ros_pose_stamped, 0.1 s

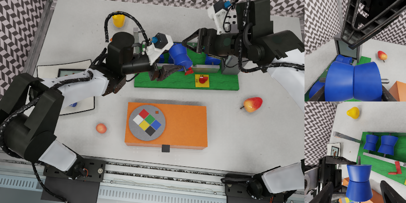R 375 -42 243, 32 70 -64, 28 -72 -64, 71. L 353 8 195, 36 -91 -20, -93 -37 2, 64. Camera -11 50 799, 33 2 -94, 10 -99 1
right_pose: {position: {x: 0.3749, y: -0.0422, z: 0.2426}, orientation: {x: -0.903, y: -0.071, z: -0.209, w: 0.369}}
right_gripper: {position: 0.0715}
left_pose: {position: {x: 0.3534, y: 0.0079, z: 0.1954}, orientation: {x: 0.646, y: -0.429, z: 0.519, w: 0.360}}
left_gripper: {position: 0.0645}

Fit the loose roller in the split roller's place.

right_pose: {position: {x: 0.3748, y: -0.0422, z: 0.2426}, orientation: {x: -0.903, y: -0.071, z: -0.209, w: 0.369}}
right_gripper: {position: 0.0716}
left_pose: {position: {x: 0.3511, y: 0.0083, z: 0.2031}, orientation: {x: 0.639, y: -0.429, z: 0.527, w: 0.360}}
left_gripper: {position: 0.0233}
